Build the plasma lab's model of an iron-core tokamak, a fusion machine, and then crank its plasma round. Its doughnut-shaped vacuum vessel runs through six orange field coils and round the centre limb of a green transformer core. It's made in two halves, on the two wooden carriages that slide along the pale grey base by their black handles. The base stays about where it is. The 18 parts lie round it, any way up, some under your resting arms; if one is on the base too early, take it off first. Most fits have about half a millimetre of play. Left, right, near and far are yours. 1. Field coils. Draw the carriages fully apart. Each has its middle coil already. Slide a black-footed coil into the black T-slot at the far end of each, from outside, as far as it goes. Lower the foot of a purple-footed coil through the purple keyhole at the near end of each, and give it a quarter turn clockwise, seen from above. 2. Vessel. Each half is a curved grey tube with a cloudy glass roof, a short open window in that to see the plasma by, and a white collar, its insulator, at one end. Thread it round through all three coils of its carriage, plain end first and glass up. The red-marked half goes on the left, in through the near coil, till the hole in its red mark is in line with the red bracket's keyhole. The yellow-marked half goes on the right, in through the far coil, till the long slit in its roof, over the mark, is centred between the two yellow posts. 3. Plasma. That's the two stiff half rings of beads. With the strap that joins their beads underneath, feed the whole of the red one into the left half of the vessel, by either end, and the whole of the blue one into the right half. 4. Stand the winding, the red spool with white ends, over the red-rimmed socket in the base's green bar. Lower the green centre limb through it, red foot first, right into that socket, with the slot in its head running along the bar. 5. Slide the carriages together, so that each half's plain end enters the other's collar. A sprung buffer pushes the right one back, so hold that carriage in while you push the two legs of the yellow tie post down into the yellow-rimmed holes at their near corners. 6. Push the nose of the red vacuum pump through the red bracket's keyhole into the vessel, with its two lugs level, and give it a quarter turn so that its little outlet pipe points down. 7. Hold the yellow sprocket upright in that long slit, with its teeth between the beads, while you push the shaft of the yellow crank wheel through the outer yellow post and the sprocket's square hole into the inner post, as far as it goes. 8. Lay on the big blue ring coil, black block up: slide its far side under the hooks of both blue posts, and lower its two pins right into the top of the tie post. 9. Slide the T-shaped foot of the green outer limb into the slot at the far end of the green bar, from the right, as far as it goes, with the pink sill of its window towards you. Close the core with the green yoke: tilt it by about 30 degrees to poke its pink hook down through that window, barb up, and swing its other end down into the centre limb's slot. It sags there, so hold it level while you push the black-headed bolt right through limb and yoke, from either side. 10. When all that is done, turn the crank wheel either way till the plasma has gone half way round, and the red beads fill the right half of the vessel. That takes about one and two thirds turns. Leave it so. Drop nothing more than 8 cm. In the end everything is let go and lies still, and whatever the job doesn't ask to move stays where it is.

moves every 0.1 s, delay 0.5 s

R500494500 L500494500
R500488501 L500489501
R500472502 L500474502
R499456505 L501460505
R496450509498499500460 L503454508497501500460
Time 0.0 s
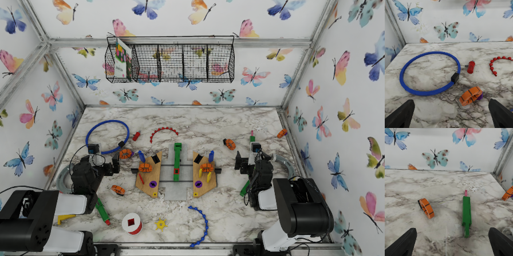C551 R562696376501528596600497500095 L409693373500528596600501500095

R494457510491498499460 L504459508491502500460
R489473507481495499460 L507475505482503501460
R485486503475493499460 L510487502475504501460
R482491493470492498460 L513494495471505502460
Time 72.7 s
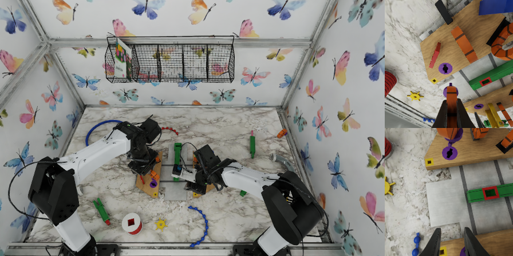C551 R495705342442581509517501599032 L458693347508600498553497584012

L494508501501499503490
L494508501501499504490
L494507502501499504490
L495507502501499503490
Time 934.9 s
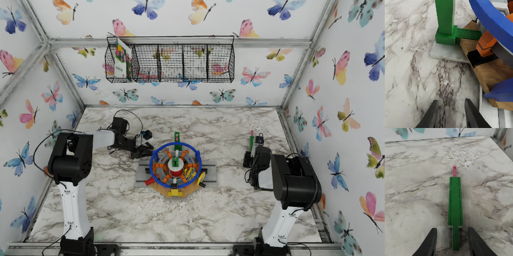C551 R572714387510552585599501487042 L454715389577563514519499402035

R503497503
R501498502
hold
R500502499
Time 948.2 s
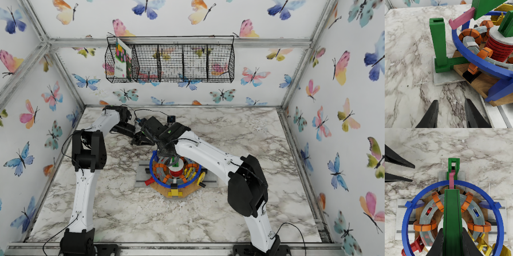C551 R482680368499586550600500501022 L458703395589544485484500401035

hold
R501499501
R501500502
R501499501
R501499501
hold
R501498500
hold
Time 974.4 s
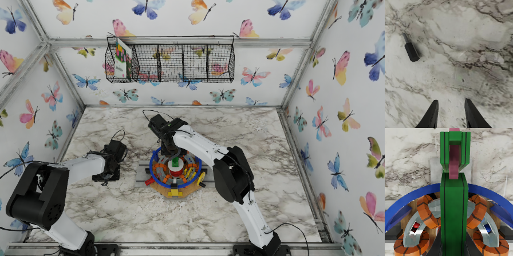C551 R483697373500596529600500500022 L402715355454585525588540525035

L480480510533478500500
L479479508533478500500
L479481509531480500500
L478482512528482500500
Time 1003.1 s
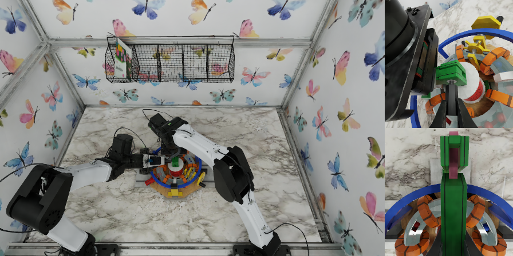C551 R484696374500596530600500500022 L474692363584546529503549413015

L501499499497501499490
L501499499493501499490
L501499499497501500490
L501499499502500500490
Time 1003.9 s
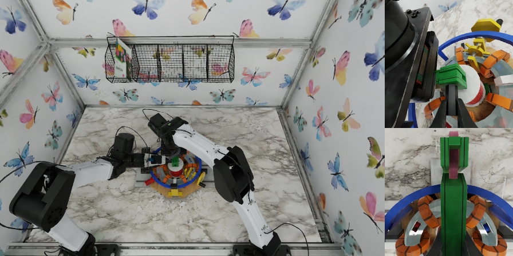C551 R483696374500595530600500500022 L475692364585545526502546411015

L501499499
hold
hold
hold
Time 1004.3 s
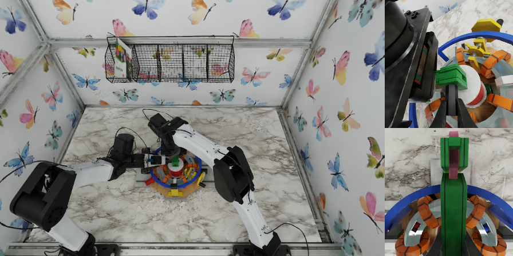C551 R483696374500595530600500500022 L475692364586543528503550413015

hold
hold
hold
hold
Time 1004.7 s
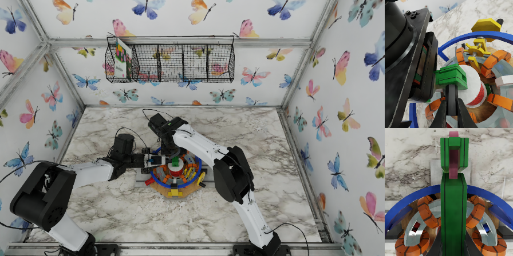C551 R483696374500595530600500500022 L475692364586544527503549413015

L499499499501500500514
L498499499500500500514
L498499499500500500512
R501500498 L493500504
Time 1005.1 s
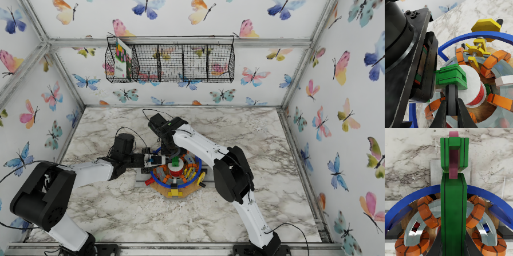C551 R484696374500595530600500500022 L475692364586544527502548413015

R501500498 L493500505
R501500498 L493500505
R501500498 L493500505
R501500498 L493500505
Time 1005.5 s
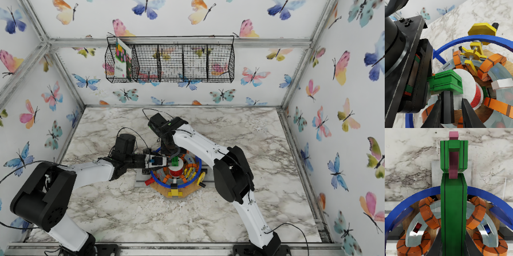C551 R483695374500595530600500500022 L476692362586544524501548412028

R501500498 L493500504
R501501498 L495500503
L496500503
L496501503
L497501503
L498501503
L499501502
L499501502
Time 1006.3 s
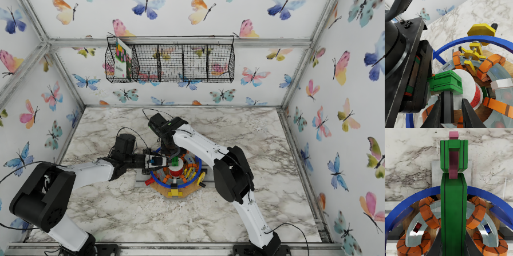C551 R483695374500595530600501500022 L476692362586544524500548412028

hold
hold
hold
hold
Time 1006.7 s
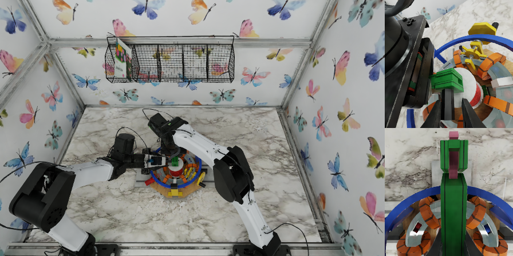C551 R483696374500595530600501500022 L475692362586544525501548412028

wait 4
R501500500500500500490 L498499499
L495499498
L492497497
L490495495
L487493492
L485492489
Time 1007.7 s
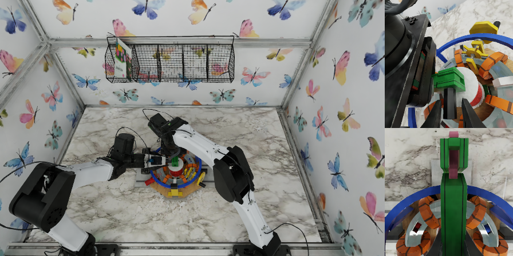C551 R483696374500595530600500500022 L475692363586544526501548413028

R501499500500500500515 L481492486498503500500
R501500501500500500515 L480491483497503499500
R501500501500500500511 L479489482496504499500
L481488482495504499500
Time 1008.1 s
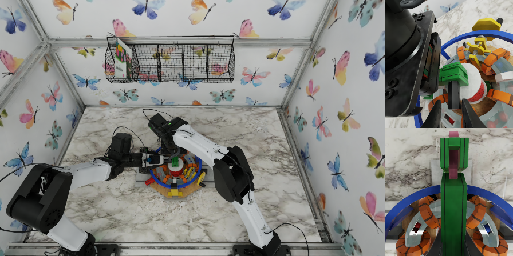C551 R483696374500595530600500500022 L472691364585544528503550414028

L484488484495505499500
L492490487496505499500
L495489489497505499500
L496488490498504498500
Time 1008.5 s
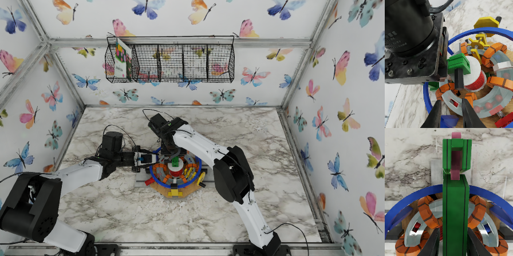C551 R483696374500595530600500500035 L465687363585543531504552415028

L494487491498504498500
L495486492498504498500
L497487493498504498500
L498488492498504497500
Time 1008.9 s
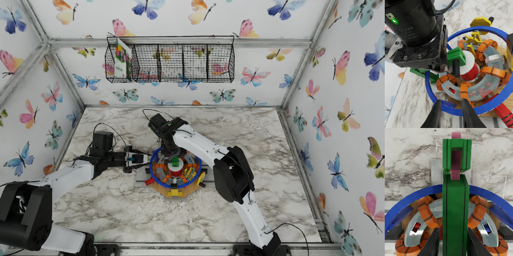C551 R483696374500595530600500500035 L459684361584545530504550414028

L497488492498503497500
L497488493498503497500
L500488494499503497500
L502490495499503497500
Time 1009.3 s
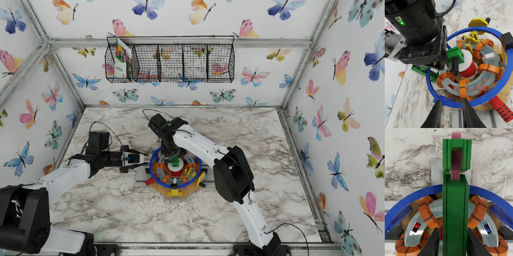C551 R483696374500595530600500500035 L456682360584546529503550414028

L504492495499503497500
L504492495498503498500
L504492495498503498500
L503492495499503498500
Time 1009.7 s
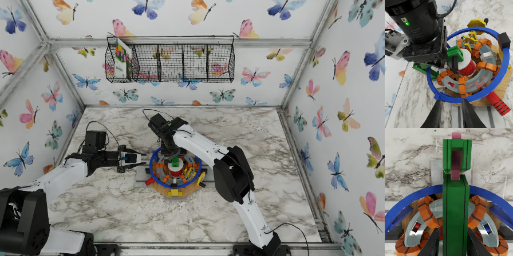C551 R483696374500595530600500500035 L454681359584546529503550413028

L503493496499503498500
L503496496
L502498498
hold
hold
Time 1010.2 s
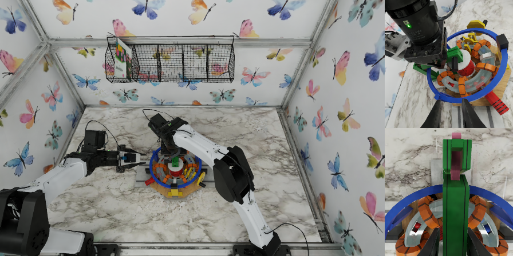C551 R483696374500595530600500500035 L454680359585545528502549413028

hold
hold
R500498499
R499496499
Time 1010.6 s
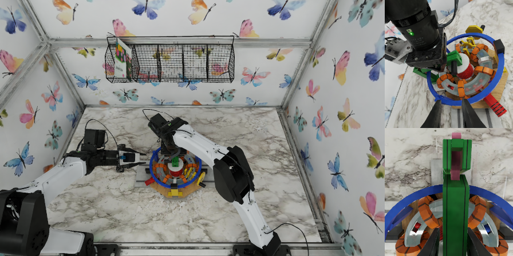C551 R483696374500595530600500500035 L455679358586544526501549413028

R500490497
R500484495
R503475493
R505468491499499501500
R518465492497497503500
R530466493494494505500
R541473494493492507500
R548482496493490507500
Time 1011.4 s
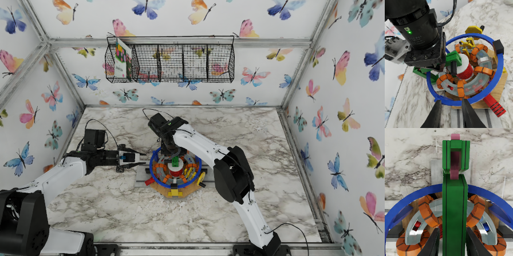C551 R483694374500595530600500500035 L455679358586544526501548413028

R546490494493488508500
R524497495495489507500
R520497494498487508500
R523495493499486510500
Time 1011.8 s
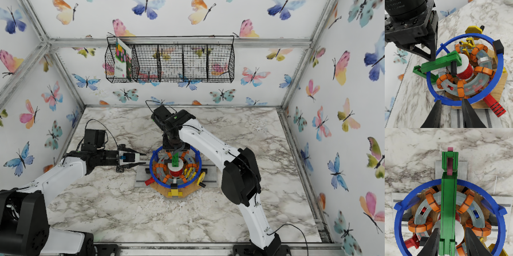C551 R487683372493595529600507502035 L455679358586544526501548413028

R530493489500485512500
R522491496501489510500
R520490494504488511500
R520494489505486512500
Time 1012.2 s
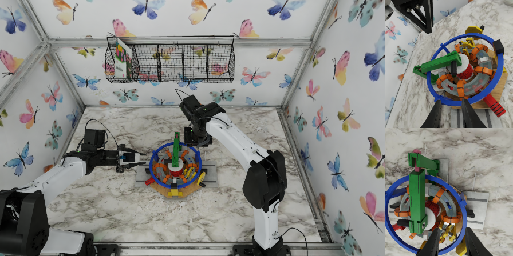C551 R504677372485596524599514506035 L455679358586544526501548413028

R523497484504485513500
R528491484509485514500
R525489483512484515500
R516493483511484513500
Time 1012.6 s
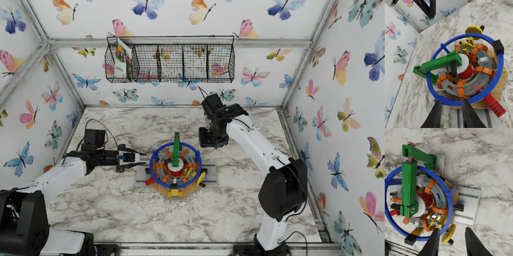C551 R514673369474594523596523514035 L455679358586544526501549413028

R510497483513483514500
R507503483516482515500
R499518481516480516500
R491524484517479517500
